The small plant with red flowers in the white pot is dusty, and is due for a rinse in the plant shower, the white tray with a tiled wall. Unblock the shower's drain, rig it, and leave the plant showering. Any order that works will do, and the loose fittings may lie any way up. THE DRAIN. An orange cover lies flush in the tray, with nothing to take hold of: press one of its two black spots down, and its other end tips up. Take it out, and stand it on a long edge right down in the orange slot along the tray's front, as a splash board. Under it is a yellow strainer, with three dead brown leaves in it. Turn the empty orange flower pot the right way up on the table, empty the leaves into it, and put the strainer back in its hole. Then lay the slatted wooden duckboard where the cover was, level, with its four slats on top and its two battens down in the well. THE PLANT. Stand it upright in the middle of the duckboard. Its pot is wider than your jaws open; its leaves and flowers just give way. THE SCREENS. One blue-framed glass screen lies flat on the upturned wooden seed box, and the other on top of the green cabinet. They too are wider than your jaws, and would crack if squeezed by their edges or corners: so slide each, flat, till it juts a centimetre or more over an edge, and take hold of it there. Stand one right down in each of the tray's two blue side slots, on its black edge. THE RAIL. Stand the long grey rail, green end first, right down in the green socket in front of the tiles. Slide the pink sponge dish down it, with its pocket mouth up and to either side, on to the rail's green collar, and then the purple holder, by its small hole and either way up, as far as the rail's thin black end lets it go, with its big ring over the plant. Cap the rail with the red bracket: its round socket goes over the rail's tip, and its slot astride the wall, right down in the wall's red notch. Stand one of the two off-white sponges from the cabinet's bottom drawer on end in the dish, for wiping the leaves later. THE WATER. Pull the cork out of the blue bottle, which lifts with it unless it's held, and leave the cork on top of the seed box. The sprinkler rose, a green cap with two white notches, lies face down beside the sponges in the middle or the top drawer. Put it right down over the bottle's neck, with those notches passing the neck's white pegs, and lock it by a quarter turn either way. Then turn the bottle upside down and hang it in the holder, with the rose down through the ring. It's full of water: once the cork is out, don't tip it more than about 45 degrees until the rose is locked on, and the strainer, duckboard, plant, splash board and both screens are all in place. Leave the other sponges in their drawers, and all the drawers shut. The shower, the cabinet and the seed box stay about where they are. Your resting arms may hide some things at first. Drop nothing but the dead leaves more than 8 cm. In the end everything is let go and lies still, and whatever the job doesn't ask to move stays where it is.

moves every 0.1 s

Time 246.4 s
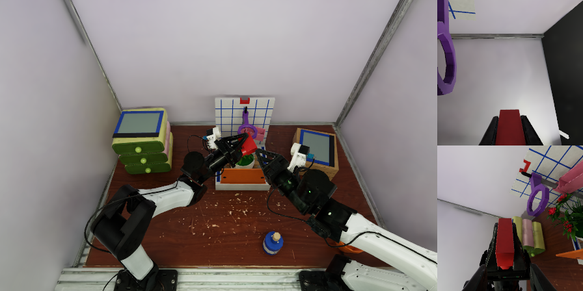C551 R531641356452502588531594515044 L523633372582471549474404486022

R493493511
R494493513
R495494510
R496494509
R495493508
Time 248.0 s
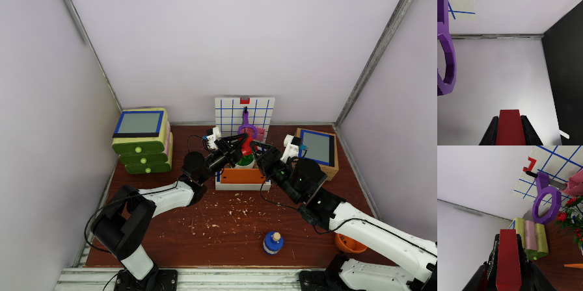C551 R528640363451501587530594516044 L523633372582471549474404486022

hold
R500499500500500500467
R500500500500500500467
R500501500500500500482
R500500500500500500489
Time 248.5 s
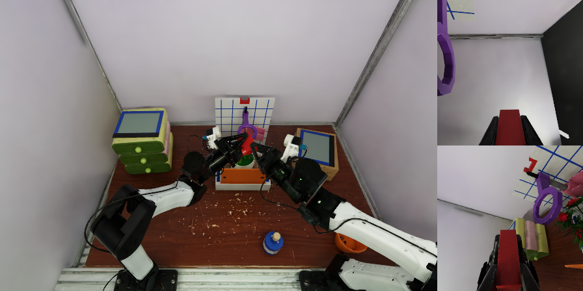C551 R528640363451501587530594516022 L523633372582470549474405486022

R500500500500500500489
R500500500500500500489
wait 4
L500501500500500500525
L500501500500500500525
L500501500500500500517
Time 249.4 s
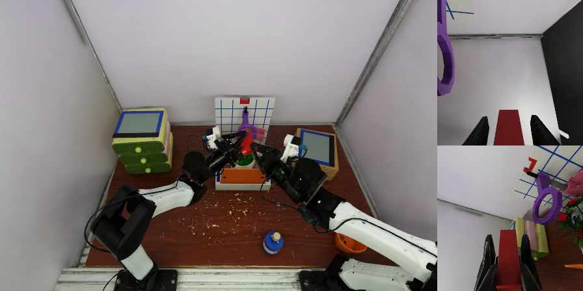C551 R528640363451501587530594516022 L523633372582470549474405485045

hold
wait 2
L488506492
L476511484
L477512482500501501500
L471506481504500505500
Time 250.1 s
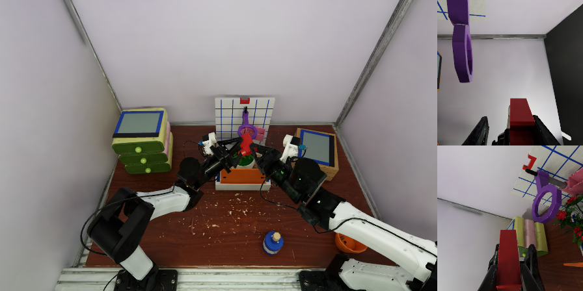C551 R527640363450502587530594515022 L519638370582473550476404487045

R501497500 L469502482508499510500
R501500499501502492490 L468506484511497516500
R501503499502503484490 L471510488512496521500
R502498513503506478490 L477513491511497523500
R502497527503508476490 L480517493509497523500
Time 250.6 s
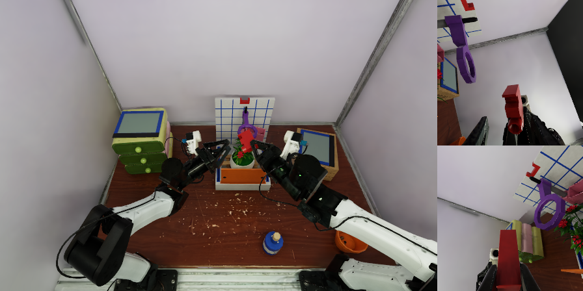C551 R528636365453503588539590518022 L507636367583479551494405471045

R501500533501508477490 L484518493506498520500
R503505537500509478490 L485518492506498518500
R506506539500510478490 L485518492506498518500
R506503542501511479490 L483516492506498518500
R505501543501510480490 L481514491507498517500
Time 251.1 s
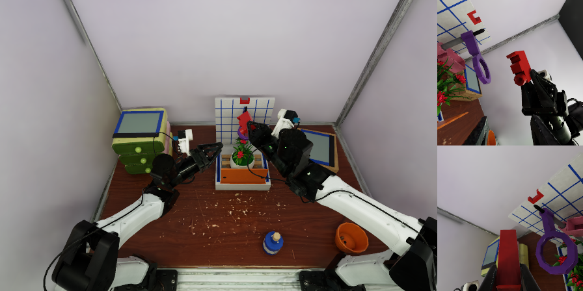C551 R529631381464508593559579516022 L501638367584490553515410460045

R506501543501510481490 L481513491507498517500
R507502543501510482490 L481514491507498517500
R507503543501509481490 L481515491507498517500
R506504543500509480490 L481514491507498517500
R506505543499509479490 L481513491507498517500
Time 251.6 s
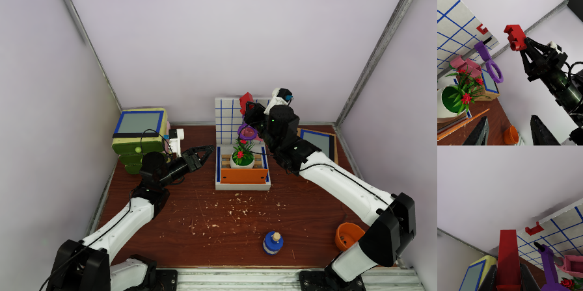C551 R531625399477508597573567512022 L493638366582499557533420451045

R504507543499509476490 L478512490508498518500
R504510543498509473490 L476511490510498520500
R503514531497507476490 L481509491508499516500
R501517524495505474490 L481507491509499517500
R498518519494505472490 L479505491510499518500
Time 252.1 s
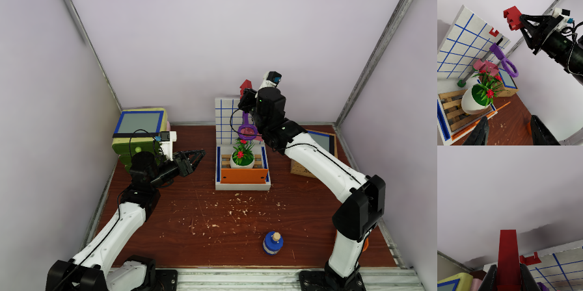C551 R532622414487511599587548506022 L485642365579509561551434444045

R496514516494504470490 L473502491513498520500
R497516512493504468490 L471499490515498522500
R500518504492504467490 L472500489515498523500
R499516499492503467490 L473501489515498523500
R499517493493502470490 L473503489514498523500
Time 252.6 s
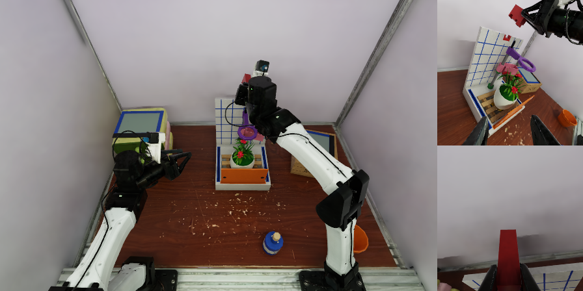C551 R533618418495515599597522502022 L474641364572516568567458438045

R500518491493502472490 L472503489514498523500
R502527493493502479490 L474502489513498522500
R502531495494502485490 L478501489512499520500
R501532497495502490490 L483500489510500517500
R501525497496501493490 L487499490508500513500
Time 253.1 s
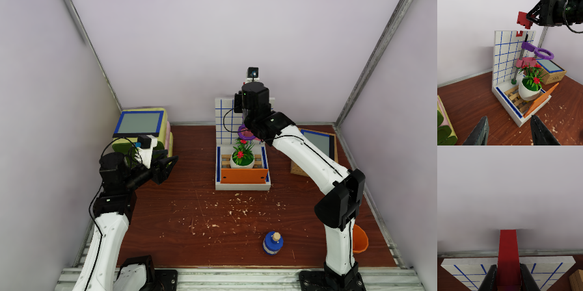C551 R532625417499522598600501500022 L464641363563521575578487438045

R501508496499501497490 L490498491506500509500
R501498495 L492497492504500507500
R501498495 L493496493504500505500
R502499495 L493495493504500505500
R501500495 L493495493504500504500
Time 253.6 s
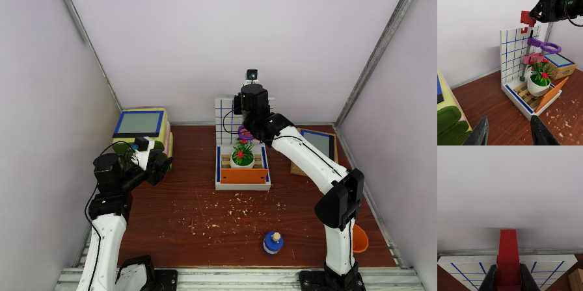C551 R532627417500522597600499500022 L459642362559523578580500440045

R501500495 L494495492503500503500
R501498495 L497494493
R502496496 L500494493
R502494497 L502495493
R502495499 L502496493
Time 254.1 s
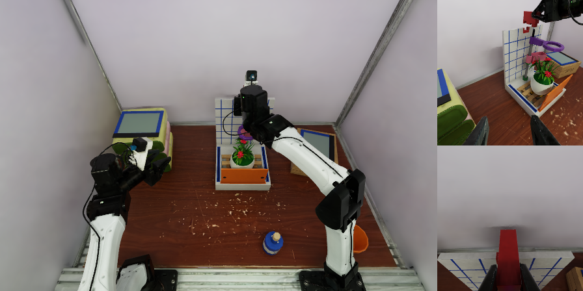C551 R533626416501522597600498500022 L458641362558522578580503440045

L502496493
L501497494
L501498497
hold
hold
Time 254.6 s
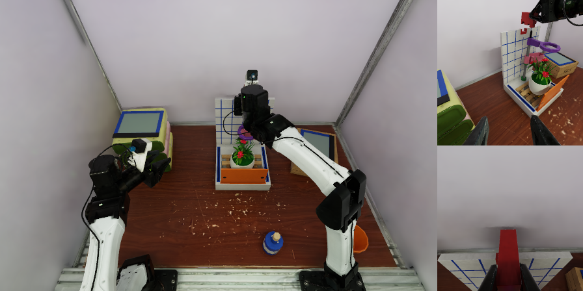C551 R533626415501522598600499499022 L458640360559522578579503439045

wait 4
R500502500501500500490
R500502499503500500490
R500506499
R500506498
R500500498
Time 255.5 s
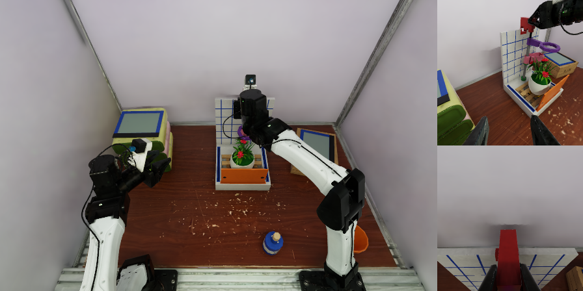C551 R532630416501522597600497500022 L458640360559522578579503439045

R500495498503500502490
R501495498503500502490
R500497499
R500499499
R500500500
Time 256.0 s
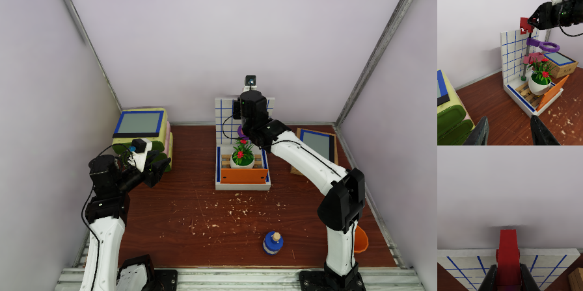C551 R532630416501521598600498500022 L458640360559522578579503439045

R499502500
R499503500
R499504500
R499506501500500500490
R499505500
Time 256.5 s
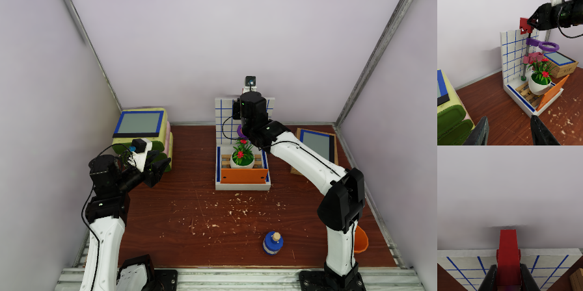C551 R532631416501520598600499500022 L458640360559522578579503439045

R499505500
R499505500
R499505500
R499504500
R499505500
R499504500
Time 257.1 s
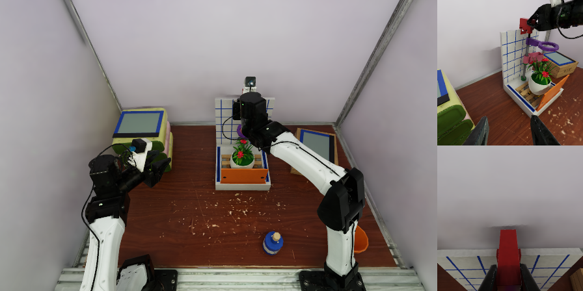C551 R532631416500520598600499500022 L458640360559522578579503439045

R499503500
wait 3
R500501500
R499503500
R500505500
R500506500
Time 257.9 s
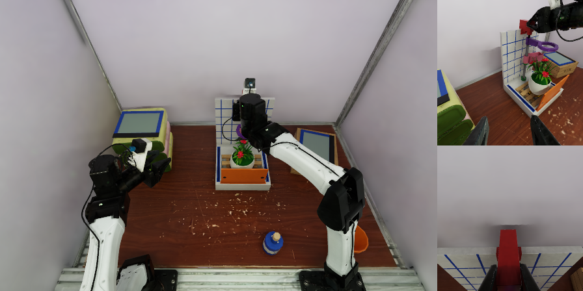C551 R532633417501520598600499500022 L458640360559522578579503439045

R500506500
R500506500
R500508500
R500510499
R500512499
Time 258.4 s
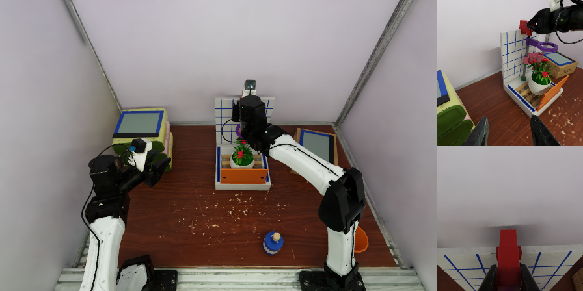C551 R532634416501518598600500499022 L458640361559522578579503439045

R500514498497499498490
R500512499497499498490
R500505499
R500505499
R500505499
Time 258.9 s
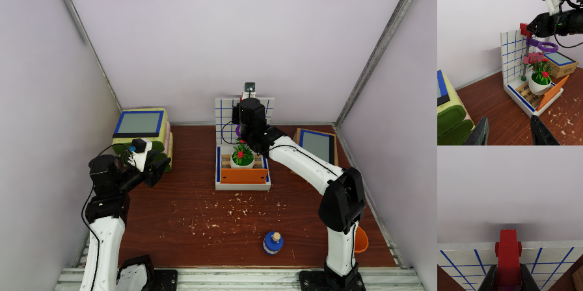C551 R532636416501518598600499499022 L458640361559522578580503439045

R500504499
R500505499
R500504499
R500504499
R500504499
R500504499
R501504499
R501504499
R501504499
R501504499
